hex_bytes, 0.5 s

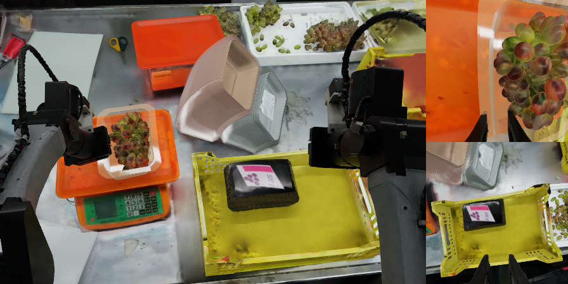R 231 516 324, 1 87 50, 100 0 -2, 24. L -225 693 410, 18 92 36, 95 -26 19, 24. Camera 878, 4 84 54, 100 -5 0

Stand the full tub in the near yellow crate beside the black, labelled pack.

728B4075E803824811BE77FF80388D800800800C12
